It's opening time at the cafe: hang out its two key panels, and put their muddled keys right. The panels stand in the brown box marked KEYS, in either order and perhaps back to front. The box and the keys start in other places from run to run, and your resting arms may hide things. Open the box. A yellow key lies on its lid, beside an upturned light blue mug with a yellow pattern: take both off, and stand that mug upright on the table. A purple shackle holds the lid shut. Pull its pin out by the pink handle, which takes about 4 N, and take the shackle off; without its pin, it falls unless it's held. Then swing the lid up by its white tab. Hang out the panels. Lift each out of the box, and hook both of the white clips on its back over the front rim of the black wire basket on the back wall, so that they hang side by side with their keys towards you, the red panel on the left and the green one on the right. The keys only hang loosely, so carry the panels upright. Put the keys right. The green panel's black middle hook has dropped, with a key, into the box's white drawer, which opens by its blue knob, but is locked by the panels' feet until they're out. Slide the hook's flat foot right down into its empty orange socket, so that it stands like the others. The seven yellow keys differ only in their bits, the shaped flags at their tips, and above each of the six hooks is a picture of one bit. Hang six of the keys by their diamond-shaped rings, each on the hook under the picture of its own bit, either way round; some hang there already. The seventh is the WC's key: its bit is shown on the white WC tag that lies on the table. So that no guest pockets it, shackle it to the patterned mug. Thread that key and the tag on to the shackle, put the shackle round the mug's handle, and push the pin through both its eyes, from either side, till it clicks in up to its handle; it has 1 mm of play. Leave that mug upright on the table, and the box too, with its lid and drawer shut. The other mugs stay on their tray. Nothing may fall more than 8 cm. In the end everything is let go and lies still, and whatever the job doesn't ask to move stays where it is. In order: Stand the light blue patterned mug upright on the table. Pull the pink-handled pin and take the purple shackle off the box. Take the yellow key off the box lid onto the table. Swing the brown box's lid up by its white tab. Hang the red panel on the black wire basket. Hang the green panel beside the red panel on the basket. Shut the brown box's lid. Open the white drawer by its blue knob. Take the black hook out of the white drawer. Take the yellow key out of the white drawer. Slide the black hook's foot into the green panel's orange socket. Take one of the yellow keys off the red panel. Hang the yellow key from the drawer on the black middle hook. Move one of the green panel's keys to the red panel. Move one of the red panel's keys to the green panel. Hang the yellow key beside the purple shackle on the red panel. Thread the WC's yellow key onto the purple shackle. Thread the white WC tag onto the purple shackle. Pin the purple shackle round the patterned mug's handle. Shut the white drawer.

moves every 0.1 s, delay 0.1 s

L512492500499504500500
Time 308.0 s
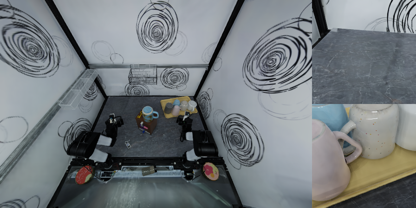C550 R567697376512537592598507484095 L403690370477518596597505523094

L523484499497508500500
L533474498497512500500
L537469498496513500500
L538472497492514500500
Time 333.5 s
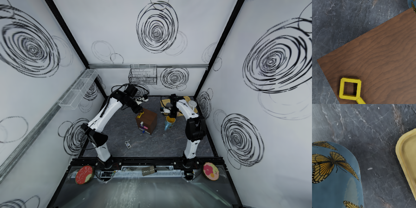C550 R534688369487599505526499597008 L469651365539589524553500415047

L487502506497502506500
L487503504496501506500
L488502501496500504500
L490500500497499503500
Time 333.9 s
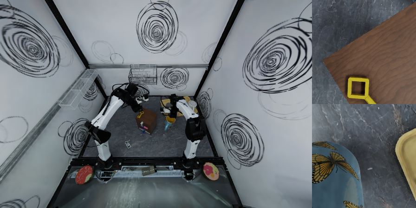C550 R534688369487599505526499597008 L468652367537590522549501413047

L491499499498498502500
L492498500498497501500
L492498500498497501500
L493498501498497501500
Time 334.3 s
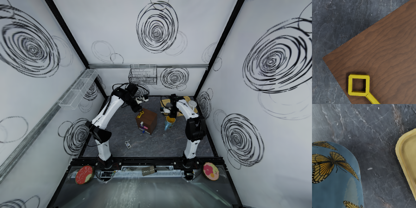C550 R534688369487599505526499597008 L467652367535591521548501413047

L494499501498497501500
L496501500
L498502499
hold
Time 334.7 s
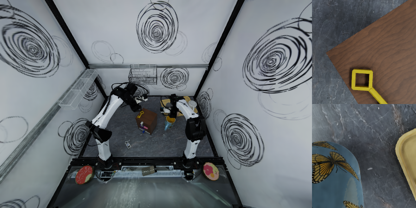C550 R534688369487599505526499597008 L465652367534592520550501413047

hold
hold
hold
hold
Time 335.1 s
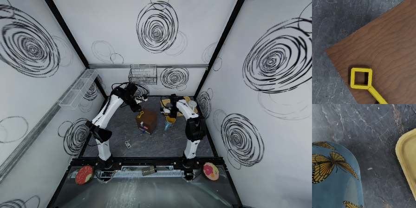C550 R534688369487599505526499597008 L465652367534592520550500414047

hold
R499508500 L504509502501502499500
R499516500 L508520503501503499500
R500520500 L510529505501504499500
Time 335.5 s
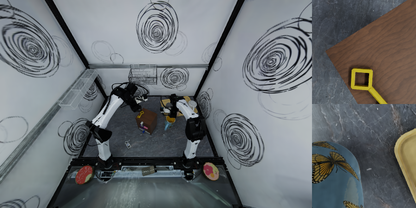C550 R533688369487599506526498597008 L465654367533592519551500414047

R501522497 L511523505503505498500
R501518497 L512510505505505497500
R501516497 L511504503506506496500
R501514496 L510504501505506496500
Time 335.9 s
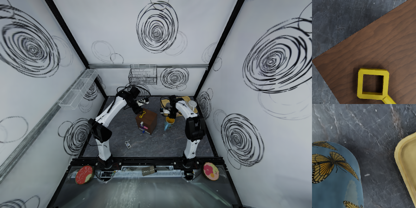C550 R533693370487599506526497597008 L467664369532593516550498413047

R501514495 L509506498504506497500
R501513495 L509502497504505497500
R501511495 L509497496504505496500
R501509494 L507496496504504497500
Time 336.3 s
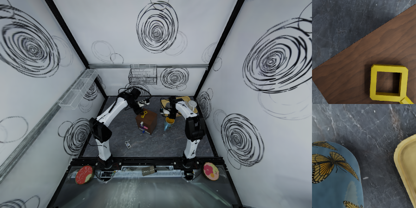C550 R533695371487599507526497597008 L467669371532593517549499413047

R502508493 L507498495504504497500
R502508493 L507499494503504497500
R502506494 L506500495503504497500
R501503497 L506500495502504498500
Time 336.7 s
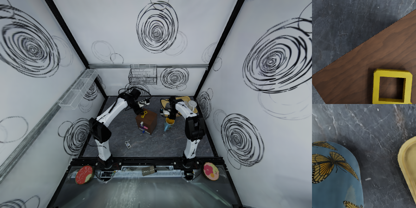C550 R533696370487599506526498597008 L468669371533593518549500413047

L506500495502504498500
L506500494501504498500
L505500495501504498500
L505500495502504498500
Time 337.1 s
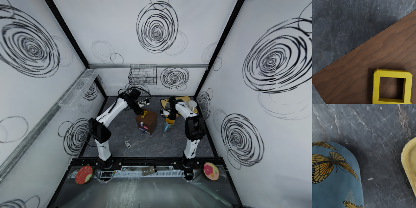C550 R533697369487599505526498597008 L468669372533592519549500413047

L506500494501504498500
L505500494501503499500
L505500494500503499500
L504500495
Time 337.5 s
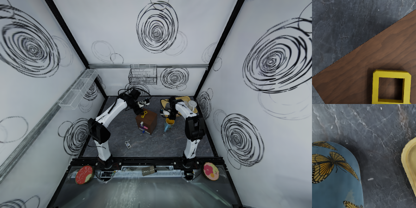C550 R533697369487599505526499597008 L468669371535592520548501412047

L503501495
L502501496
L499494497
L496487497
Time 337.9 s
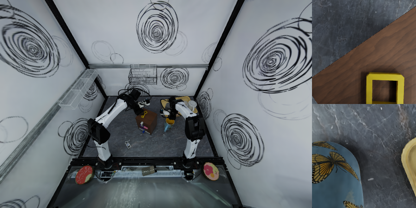C550 R533697369487599505526499597008 L469669371536591520546501411047

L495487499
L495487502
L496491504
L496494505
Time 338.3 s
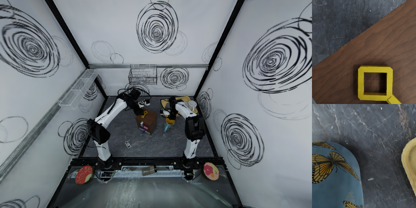C550 R533697369487599505526499597008 L469667369536592517545500411047

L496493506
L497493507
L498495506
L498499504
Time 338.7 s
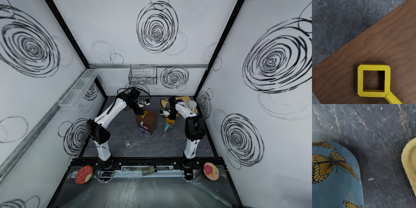C550 R533697369487599505526499597008 L469665369537591519545500411047

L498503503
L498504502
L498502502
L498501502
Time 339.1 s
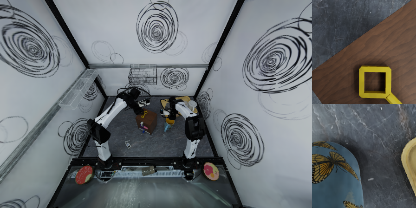C550 R533697369487599505526499597008 L469666369536591518545500411047

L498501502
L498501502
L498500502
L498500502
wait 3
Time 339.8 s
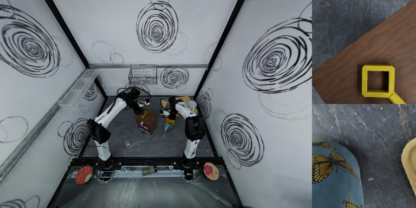C550 R533697369487599505526499597008 L469666370535592519545501411047

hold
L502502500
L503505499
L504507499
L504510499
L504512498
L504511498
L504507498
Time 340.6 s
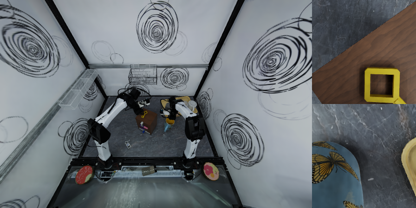C550 R533697369487599505526499597008 L469668370535592519545501411047

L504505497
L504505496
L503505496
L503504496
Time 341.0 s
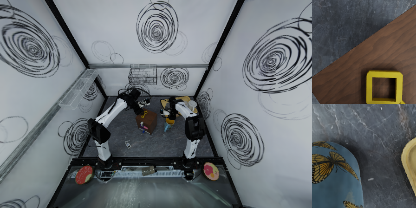C550 R533697369487599505526499597008 L469668371535592519545501411047

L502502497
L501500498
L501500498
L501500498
